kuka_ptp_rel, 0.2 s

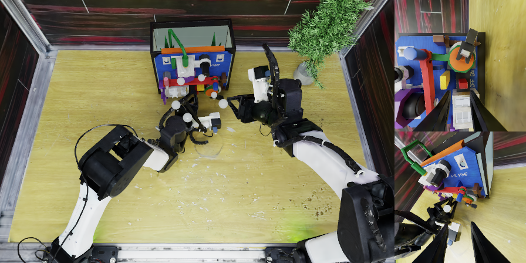R joints 14 93 55 7 -27 16, 422 -124 165, 63 61 -48, 41 -79 -45, 40. L joints -39 136 63 68 -21 89, 486 -1 74, 95 -30 -8, -7 3 -100, 32. Camera 4 -5 857, 42 -1 -91, 0 -100 1

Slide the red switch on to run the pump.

R: GRIP(39.8)
L: PTP_REL {A1 0.06, A2 0.17, A3 0.51, A4 -0.33, A5 0.03, A6 0.00}
L: GRIP(32.4)
